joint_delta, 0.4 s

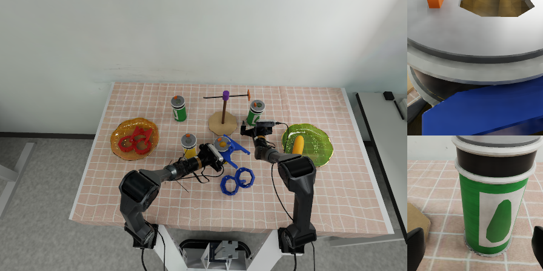R joints 20 123 -59 24 -40 -13, 524 -180 71, 92 4 -39, 5 -100 1, 98. L joints -31 103 -42 36 -42 -25, 333 -17 122, 51 -78 -37, -82 -57 7, 67. Camera -91 41 1034, 49 3 -87, 3 -100 -1

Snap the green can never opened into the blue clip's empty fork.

R489499495488469514501 L603568243893481196459
